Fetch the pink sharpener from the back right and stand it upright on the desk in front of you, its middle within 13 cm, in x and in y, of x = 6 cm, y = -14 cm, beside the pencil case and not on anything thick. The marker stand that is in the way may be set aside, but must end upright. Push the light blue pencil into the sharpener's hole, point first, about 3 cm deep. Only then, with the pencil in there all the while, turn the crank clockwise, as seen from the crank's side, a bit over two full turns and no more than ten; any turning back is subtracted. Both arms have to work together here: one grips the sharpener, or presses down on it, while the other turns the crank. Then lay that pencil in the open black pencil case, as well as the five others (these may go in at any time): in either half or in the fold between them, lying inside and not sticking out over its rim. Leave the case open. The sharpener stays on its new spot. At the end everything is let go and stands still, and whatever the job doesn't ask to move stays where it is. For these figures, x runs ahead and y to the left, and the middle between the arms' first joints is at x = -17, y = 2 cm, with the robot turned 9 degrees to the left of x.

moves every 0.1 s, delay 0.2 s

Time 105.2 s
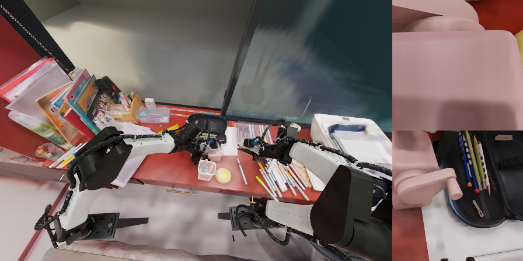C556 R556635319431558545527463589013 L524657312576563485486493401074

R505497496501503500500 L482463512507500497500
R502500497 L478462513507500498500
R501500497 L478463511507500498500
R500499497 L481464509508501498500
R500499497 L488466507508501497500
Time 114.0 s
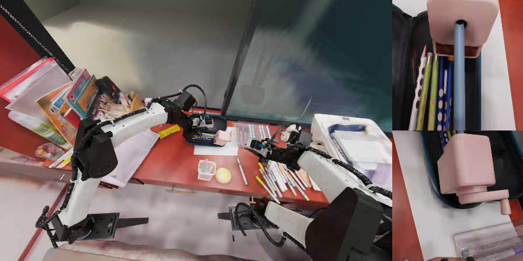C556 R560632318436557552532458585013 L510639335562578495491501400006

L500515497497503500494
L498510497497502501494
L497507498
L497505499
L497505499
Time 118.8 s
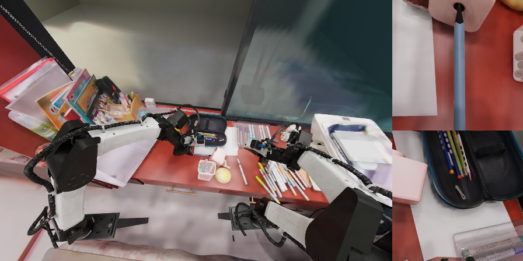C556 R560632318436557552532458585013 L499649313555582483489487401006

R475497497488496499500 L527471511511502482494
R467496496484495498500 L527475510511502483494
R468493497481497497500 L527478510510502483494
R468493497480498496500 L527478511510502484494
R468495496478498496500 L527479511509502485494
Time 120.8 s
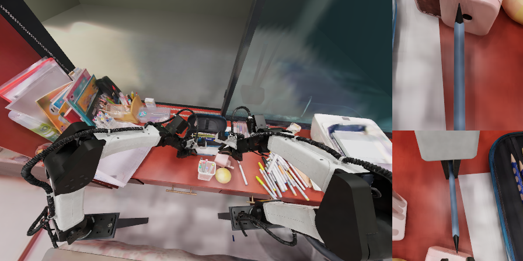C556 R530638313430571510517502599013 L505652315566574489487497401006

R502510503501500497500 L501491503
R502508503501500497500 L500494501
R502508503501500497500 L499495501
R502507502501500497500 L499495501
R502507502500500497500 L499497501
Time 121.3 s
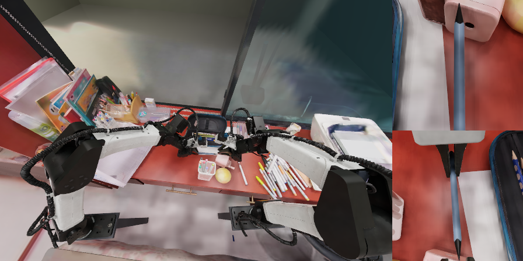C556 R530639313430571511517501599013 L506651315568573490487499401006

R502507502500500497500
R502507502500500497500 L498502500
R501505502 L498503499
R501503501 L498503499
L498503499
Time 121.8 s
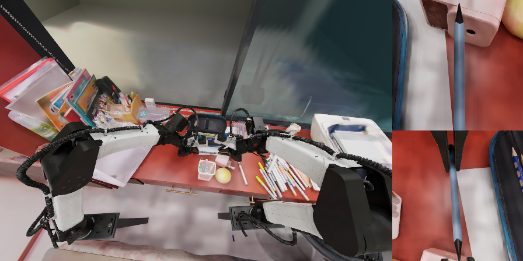C556 R530641314431572511517501599013 L507649316568572491487500401006

L498503499
L498503499
L498503499
L498503499
R502495500 L498503499
R504490500 L498503500
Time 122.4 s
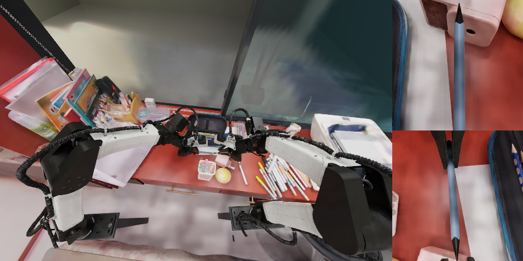C556 R530641314432573511517501599013 L507649316568573490487499401006

R507481500500502500500 L498502500
R510472501499504499500 L498502500
R513471503498512498500 L492497502
R515474504497519497500 L486493503
R518481501493524496500 L478486506
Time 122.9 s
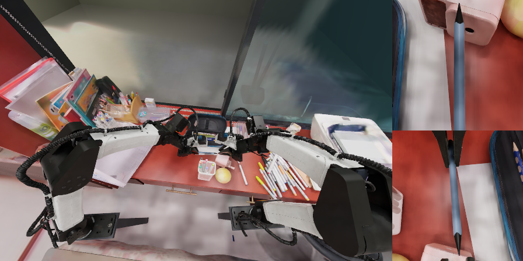C556 R532638314433573512519502598013 L506649315568573490487499401006

R521488500490528495500 L473482506
R524494499488530495500 L473484511501501501494
R525496497488530495500 L478490511501501502494
R524497497488531495500 L487493515501502505494
R521497497489531495500 L495489523503502506494
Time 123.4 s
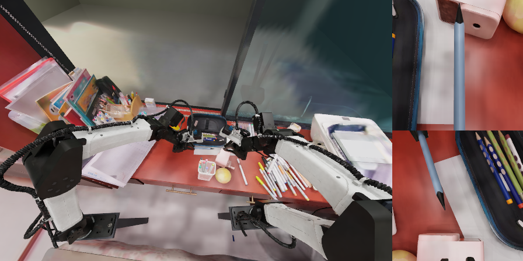C556 R538633315442578524546506588013 L499643319567574493489500401006

R516498497489531495500 L498489532505501508494
R512498497489531495500 L495502534503500511494
R508499497490531495500 L489520529500499515494
R508498498490532494500 L487526524498499516494
R509497499491532494500 L486527515497499513494
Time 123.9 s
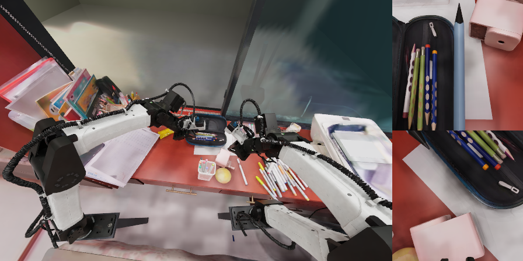C556 R542634315457585531573513567013 L502630330565576499488509401006

R510496500491533494500 L488525509497500510494
R510493502493533494500 L488526505497500508494
R510490504494533494500 L491526505498500506494
R510488507494533493540 L500526506498500505494
R510489507494533493540 L508526507498500504494
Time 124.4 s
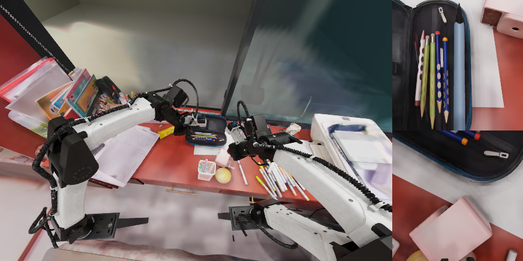C556 R543636312474592530592514538013 L501630332559580499488508401006

R510491506494532493539 L519523507498500504494
R510492504495530493520 L524518505499500503494
R510491503496526494510 L525514501
R510491503496526494500 L519520496498500503494
R510490503496526494500 L511527496497499503494
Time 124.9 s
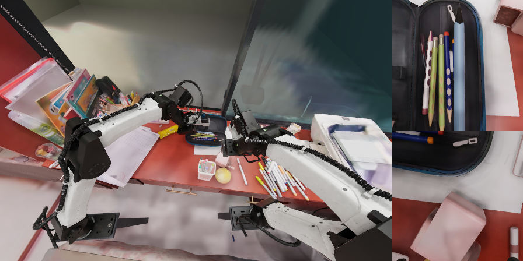C556 R543636312490596526599509506071 L507633336558581500488509401006

R508490503497522494500 L504528499497498503494
R508490502498518495500 L502528501497498503494
R509491502499515495500 L502529501498499502494
R509491502499514495500 L503531501498499502494
R507491502499513495500 L502533501
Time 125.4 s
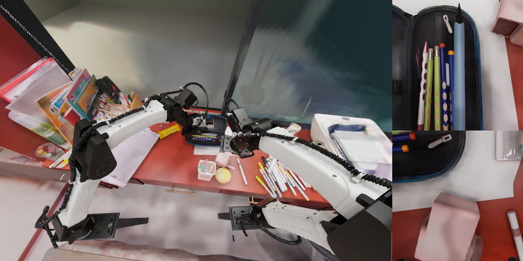C556 R544635313498598522598505483071 L509635335558582499488508401006

R506490502499512495500 L503532502
R507490503500510495500 L503530501
R507490503500509496500 L503527502
R507491502500508496500 L503524502
R507491502500506496500 L503522501
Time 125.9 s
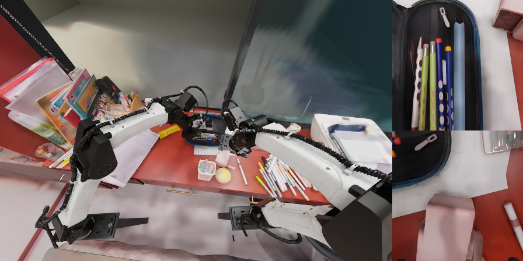C556 R544635312503598519596503472071 L509639334557582499488507401006

R507491502501505496500 L503522501
R506491502501504496500 L502522501
R506490503502503496500 L502523500
R506490503502502496500 L501520500
R505492502501502497500 L501513499
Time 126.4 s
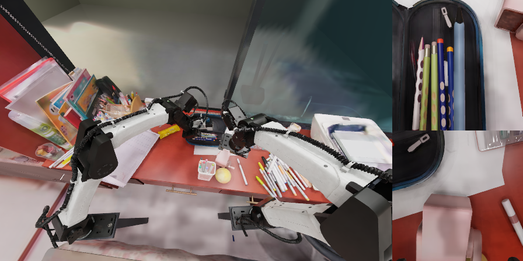C556 R544635312505598518595501468071 L509642335557582499488507401006

R504496500 L502503500
R503498499 L502497500
L502496500
L501497500
L500497500
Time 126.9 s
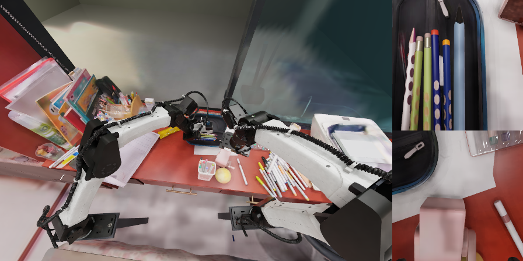C556 R546633313508598518594499466071 L509646335556583498488506401006

L500497500
L500497500
L500497500
L500497500
L500497500
L500502500
L500506500
L500515500
L500523500
L500522500
L500518500
L501514501500500500514
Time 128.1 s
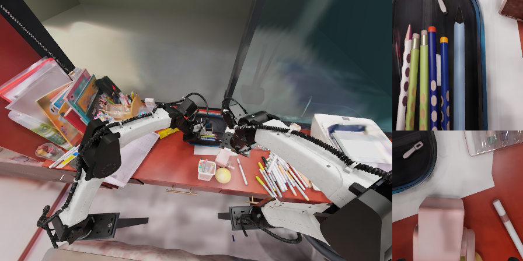C556 R546633313508598518594499466071 L509649334556583498488506401006

L500513500499500500510
L500506500499500500507
L499501499
R499501501 L498487499
R498503502499500501500 L497472498
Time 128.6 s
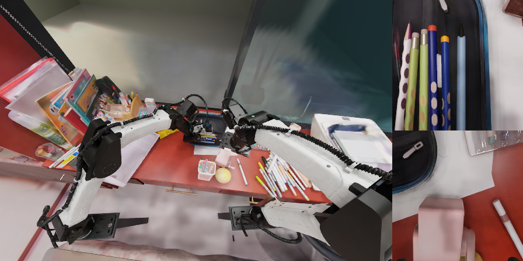C556 R546633313508598518594499466071 L509650335557582499488507401016

R497504502498500501500 L496459498
R496508503495501503500 L486455495
R494512503493502504500 L474455491
R493514503491503505500 L465452489
R494512501493502504500 L469456489
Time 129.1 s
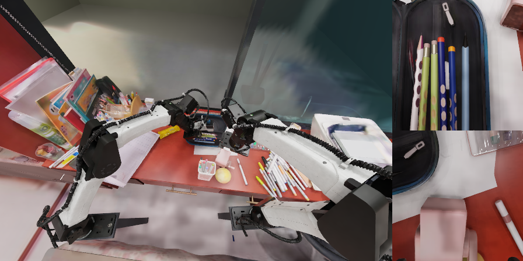C556 R545634314507599515594498466071 L509642334556583498488506401016

R493514502491503505500 L466460492
R492517502489505506500 L464468490
R493518502489505505500 L471478489
R495516499491504504500 L481482491
R497515497495503504500 L490484492499503498500
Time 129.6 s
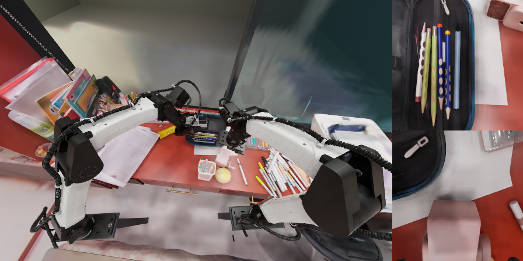C556 R542640316503600504593498463071 L498631333555584500490506401016

R498516498497502503500 L493486492499503498500
R499520498498502502500 L493486492499503498500
R500525496497502501500 L494486493499503498500
R502523493496502501500 L494486494499502498500
R502521493497502501500 L496489496
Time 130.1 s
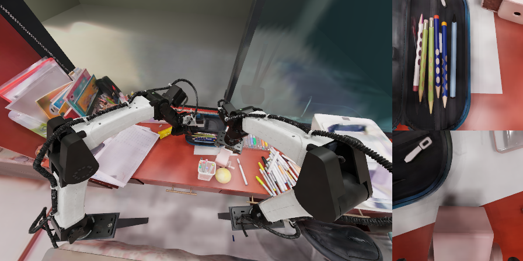C556 R541644316501600502593500462071 L497630332555584499489506401016

R501519494497502501500 L498494498
R502520494497502501500
R502519494497501501500 L500503500
R502519492497501501500 L500504500
R502519492497501500500 L500503501
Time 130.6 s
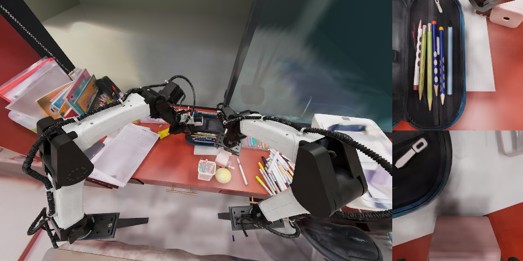C556 R541648317501600502593500462071 L496626331557582498487506401016

R502519492497501500500 L500503501
R502516492496501500500 L500503501
R502513492496501501500 L500502501
R502511492496501501500 L500502501
R502510492497501501500 L500502501
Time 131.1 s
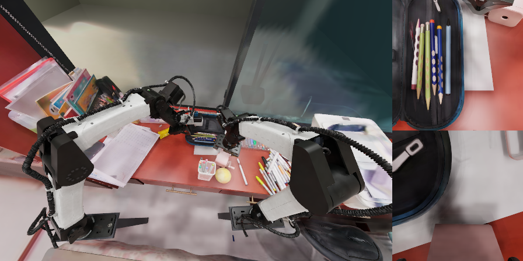C556 R541651317501600502593500462071 L496626330556583497487506401016

R503510492497501500500 L500502501
R503510491496501500500 L500502501
R503508492496501500500 L500502501
R502506495 L500502501
R501503497 L500502501
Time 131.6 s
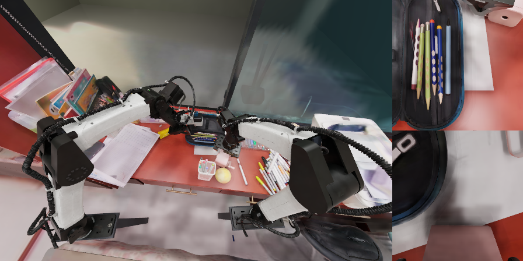C556 R542653315501600500592499462071 L496626330556583497487506401016

L500502501
L500502501
L501502501
L501502501
R500500500500500500470 L501502501
R500500500500500500470 L501502501
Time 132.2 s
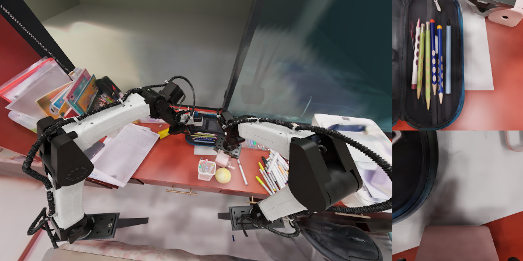C556 R542653315501600499592499461071 L496626330556583497488506401016

R500500499500500500484 L501502501
R500500499500500500484
R500500499500500500484
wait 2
R500497500
R501493500
R501482501
R501470502
R502459503
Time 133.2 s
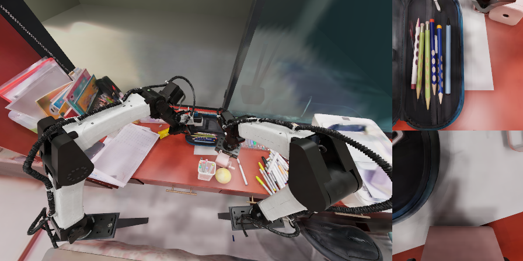C556 R542654315500600499592499461057 L496627330556583497487505401016

R501451505
R507457503502505500490
R513465500501509500490
R522475497501516500490
R527479498501522500490
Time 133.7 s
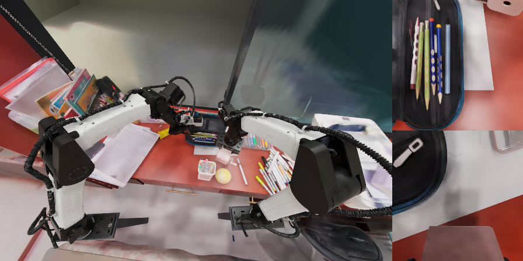C556 R543644316500600498591499458057 L496627330556583497487505401016

R529481500502525500490
R530484498502526500490
R530486496501526500490
R530488494501527500490
R530488495501527500490
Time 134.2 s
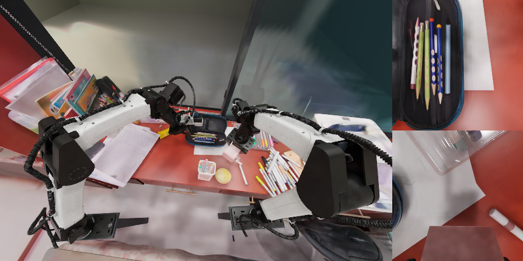C556 R554642317500600498573499432057 L496627331556583497487505401016

R529489495501527500490
R529489495501526500490
R529489495501526500490
R529488495501526500490
R528488496501527500490
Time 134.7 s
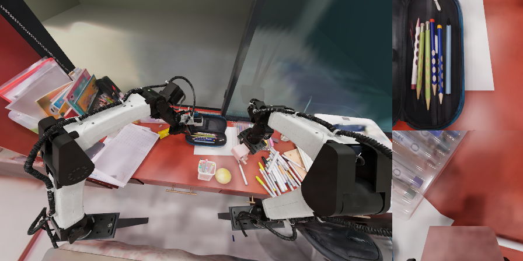C556 R567642317500600498545498411057 L496627331556583497487505401016

R527488496501526500490
R525488497501525500490
R517493497501518500490
R509499498501511499490
R503507499501505499490
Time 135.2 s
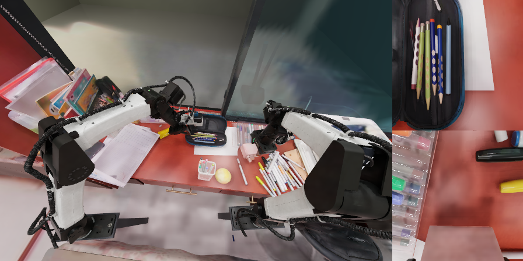C556 R578642316500600498513498401057 L496627331556583497487505401016

R501515500
R501511503
R502512506
R502511507503500499490
R502511506
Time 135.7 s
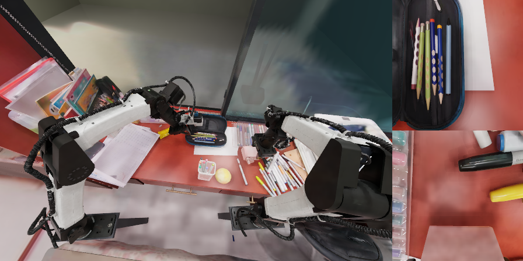C556 R578647314499600497509497400057 L496627331556583497488505401016

R502510505
R502507506
R502506505
R502506505
R502507504
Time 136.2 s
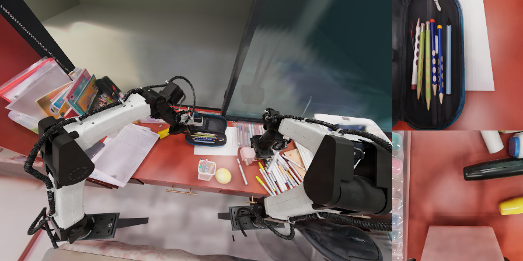C556 R578652314499600498509498400057 L496627331556583497488505401016

R501506504
R502504504
R501503504
R502503503
R502503502
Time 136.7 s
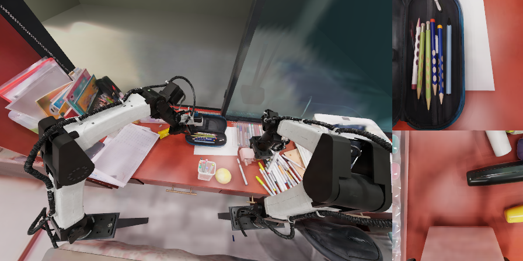C556 R578654315499600499509499400057 L496627331556583497488505401016

R501503502
R501503502
R501502502
R501502502
R501502501
R501502501
R501502501
R501502501
R501502501
R501502501
R501502501
R501502501
R501502501
R501502501500500499515
R501502501500500499515
R501502501500500500512
R501496500
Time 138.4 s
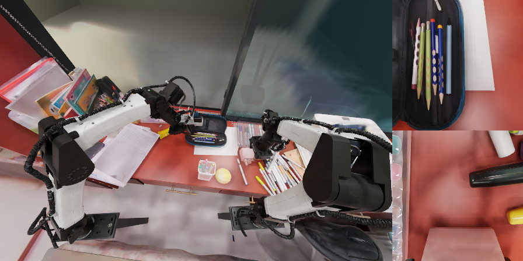C556 R578655315499600499509499400070 L496627331556583498488505401016

R501496500
R501496500
R501496500
R501496500
R501487500
R501477500
R501459500
R501441500
R501432500501500499523
R500433494500500499523
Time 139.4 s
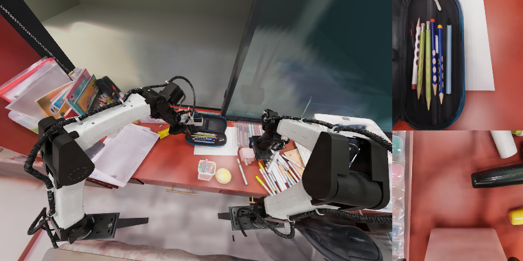C556 R578651317499600499509499400071 L496627331556583498488505401016

R499452488498500500512
R498469484496500500500
R498479485497478500500
R499481489499455500500
R499481493500436500500
